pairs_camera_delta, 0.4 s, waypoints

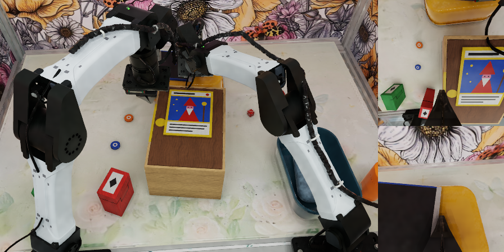R 21 -186 1074, 2 -14 99, 100 1 -2, 0. L -93 -67 853, 1 50 87, 100 6 -4, 0. Camera 813, 0 -61 -79

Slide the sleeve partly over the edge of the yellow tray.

R: position x=-12 y=+3 z=+0 rotation rx=+0.2 ry=+0.0 rz=+0.4 | L: position x=+0 y=+0 z=+0 rotation rx=-0.3 ry=+0.0 rz=-0.2
